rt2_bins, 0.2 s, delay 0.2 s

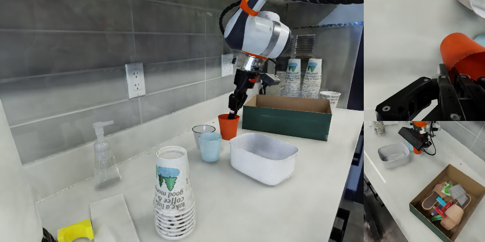R 582 -78 123, 19 21 -96, -33 93 14, 4. Camera 84 534 373, 75 -58 -32, -62 -79 -4

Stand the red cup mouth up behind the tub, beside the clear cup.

0 129 128 124 128 128 127 255
